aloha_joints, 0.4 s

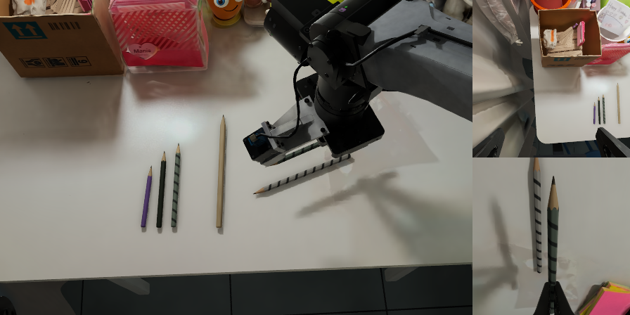R joints 40 110 81 -61 0 -75, 271 -83 61, 0 0 -100, 91 41 0, 6. L joints 13 76 98 -84 7 12, 273 352 308, 47 -2 -88, -2 -100 1, 94. Camera 0 -5 709, 35 6 -93, 2 -100 -6
[0.235, 1.333, 1.706, -1.471, 0.129, 0.209, 1.00, 0.701, 1.919, 1.414, -1.068, 0.007, -1.301, 0.06]

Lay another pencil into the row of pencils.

[0.235, 1.333, 1.706, -1.471, 0.129, 0.209, 1.00, 0.701, 1.923, 1.418, -1.072, 0.007, -1.270, 0.00]
